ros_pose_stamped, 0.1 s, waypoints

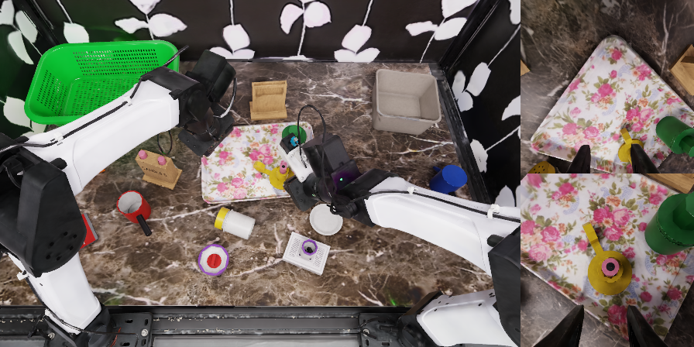R 308 -89 67, 47 36 -81, 60 -80 -1, 40. L 385 91 117, 27 -10 -96, 69 -67 26, 36. Camera -3 -2 719, 45 -1 -89, 0 -100 1
right_pose: {position: {x: 0.3079, y: -0.0886, z: 0.0666}, orientation: {x: -0.902, y: -0.299, z: -0.293, w: 0.103}}
right_gripper: {position: 0.0398}
left_pose: {position: {x: 0.3845, y: 0.0907, z: 0.1168}, orientation: {x: 0.908, y: 0.393, z: 0.106, w: 0.099}}
left_gripper: {position: 0.0361}

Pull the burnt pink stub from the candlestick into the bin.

right_pose: {position: {x: 0.3261, y: -0.0778, z: 0.0840}, orientation: {x: -0.881, y: -0.284, z: -0.360, w: 0.117}}
right_gripper: {position: 0.0395}
left_pose: {position: {x: 0.3721, y: 0.0602, z: 0.0912}, orientation: {x: 0.884, y: 0.458, z: -0.016, w: 0.093}}
left_gripper: {position: 0.0359}
